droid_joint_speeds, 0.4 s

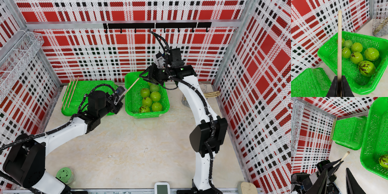R joints 16 114 124 -49 -42 35, 466 -59 344, 37 80 -47, 22 -57 -80, 30. L joints -29 91 60 14 3 23, 431 55 239, 80 -51 -31, -59 -72 -36, 6. Camera -125 -70 903, 64 0 -77, -1 -100 -1

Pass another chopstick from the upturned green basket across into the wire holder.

[0.00, 0.00, 0.00, 0.00, 0.00, 0.00, 0.68, 0.01, -0.01, 0.00, -0.01, 0.02, 0.00, 1.00]
